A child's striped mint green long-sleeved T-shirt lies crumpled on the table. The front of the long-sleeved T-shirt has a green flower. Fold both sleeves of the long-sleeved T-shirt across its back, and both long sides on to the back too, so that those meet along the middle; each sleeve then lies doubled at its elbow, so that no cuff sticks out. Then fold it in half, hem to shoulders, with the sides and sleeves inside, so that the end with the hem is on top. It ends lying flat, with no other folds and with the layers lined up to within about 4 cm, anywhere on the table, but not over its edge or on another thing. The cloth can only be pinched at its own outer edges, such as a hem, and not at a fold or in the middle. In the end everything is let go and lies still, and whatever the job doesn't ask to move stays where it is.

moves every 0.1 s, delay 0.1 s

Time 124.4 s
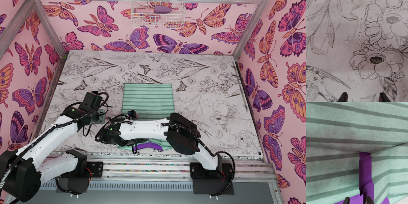C559 R491717333537583542591459500030 L436711355500587549600501498032

R502499500
R502498500
R502498500
R502498500
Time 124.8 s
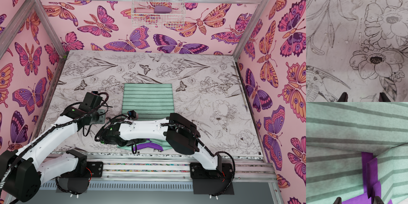C559 R490717332537583541591459500031 L436711355500587549600501498032

R502498500
R496487500500500507500
R489476500500499515500
R498465501500499522500
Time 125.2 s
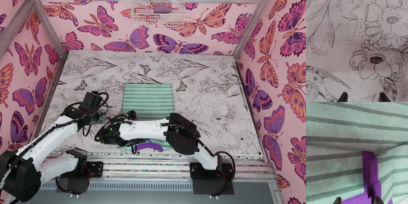C559 R490717332536584541592461500031 L436711355500587549600501498032

R509456503500500526500
R511466503500500520500
R517482509501500514500
R523500513501499508500
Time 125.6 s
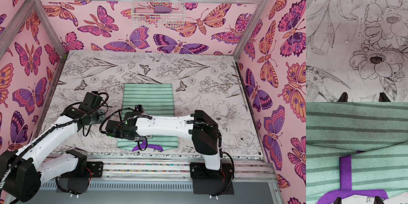C559 R493705332518589541598481499031 L436711355500587549600501498032

R535508515501499504500
R522501512502499506500
R519496513503498508500 L513506503
R522498515503497509500 L525513505
